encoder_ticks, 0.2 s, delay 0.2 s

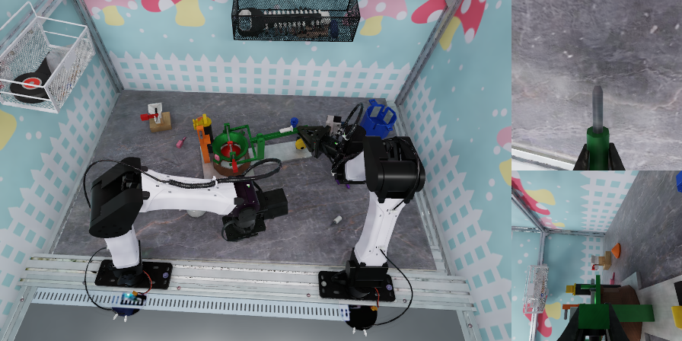R joints 3 115 46 63 -50 80, 448 -155 122, 60 80 -7, 3 -11 -99, 16. L joints -72 102 71 -59 -7 -92, 117 9 55, 11 3 -99, 34 -94 1, 14. Camera -198 -32 845, 56 2 -83, 5 -100 1
2078,3358,2566,2769,1474,2955,16,1227,3208,2857,1379,1970,1000,14

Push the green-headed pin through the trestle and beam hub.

2078,3358,2566,2769,1474,2955,0,1220,3316,2991,1365,1969,1179,0
